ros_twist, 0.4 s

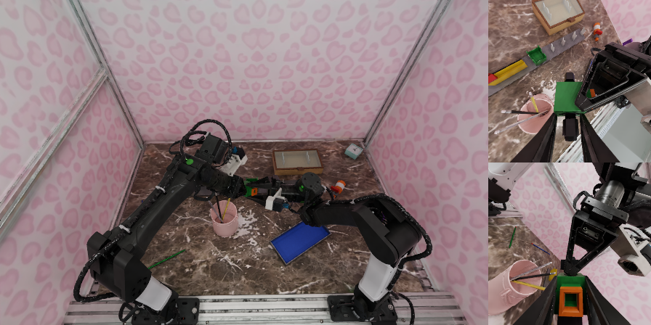R 296 37 237, 3 99 11, 59 -10 80, 38. L 294 73 245, 21 -54 -82, -56 -75 36, 34. Camera -117 58 883, 63 0 -77, -1 -100 -1

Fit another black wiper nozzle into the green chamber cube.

right_twist: {linear: {x: -0.001, y: 0.000, z: 0.000}, angular: {x: -0.01, y: 0.02, z: -0.01}}
right_gripper: {position: 0.024}
left_twist: {linear: {x: -0.014, y: 0.032, z: 0.046}, angular: {x: 0.00, y: 0.00, z: 0.00}}
left_gripper: {position: 0.035}
